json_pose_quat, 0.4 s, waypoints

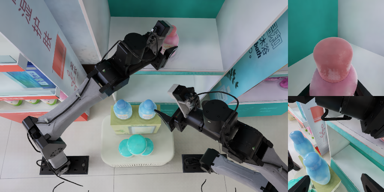R 180 -100 376, 59 69 -42, 76 -65 1, 86. L 373 -112 409, 62 -75 -24, -77 -64 1, 56. Camera -11 -11 955, 34 -3 -94, -1 -100 3
{"right": {"position": [0.180, -0.100, 0.376], "rotation": [0.222, -0.763, -0.357, -0.491], "gripper": 0.086}, "left": {"position": [0.373, -0.112, 0.409], "rotation": [0.263, 0.715, -0.333, 0.555], "gripper": 0.056}}

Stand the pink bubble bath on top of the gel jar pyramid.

{"right": {"position": [0.189, -0.128, 0.367], "rotation": [0.272, -0.728, -0.446, -0.443], "gripper": 0.080}, "left": {"position": [0.373, -0.112, 0.454], "rotation": [0.264, 0.713, -0.333, 0.557], "gripper": 0.033}}
